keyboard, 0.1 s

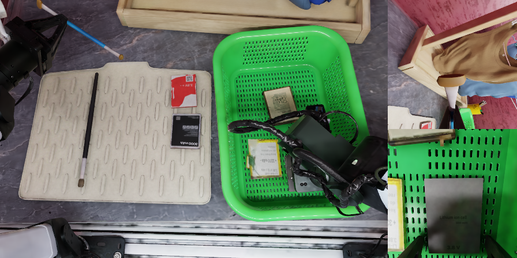R 172 683 159, -1 96 27, 100 -1 8, 73. L -287 504 398, 52 20 83, 41 -91 -4, 5. Camera 705, -8 94 34, 100 8 0

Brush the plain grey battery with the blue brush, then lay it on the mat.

L> x5
